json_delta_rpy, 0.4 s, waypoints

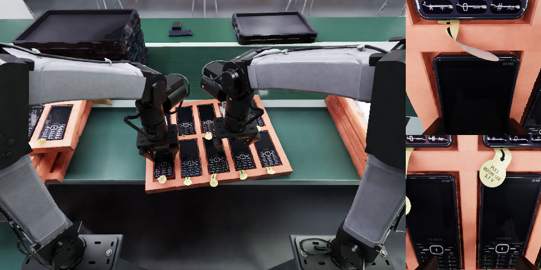R 260 -75 68, -1 -1 -100, 17 -99 1, 71. L 239 121 44, -12 -3 -99, 14 -99 2, 55. Camera -76 3 548, 61 1 -79, 0 -100 -1

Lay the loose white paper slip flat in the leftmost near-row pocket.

{"right": {"position": {"x": -0.2, "y": -0.2, "z": 0.0}, "rotation": {"roll": -0.1, "pitch": 0.1, "yaw": 0.0}, "grip": 0.78}, "left": {"position": {"x": 1.0, "y": 1.3, "z": -1.4}, "rotation": {"roll": 0.6, "pitch": -1.9, "yaw": 0.0}, "grip": 0.48}}
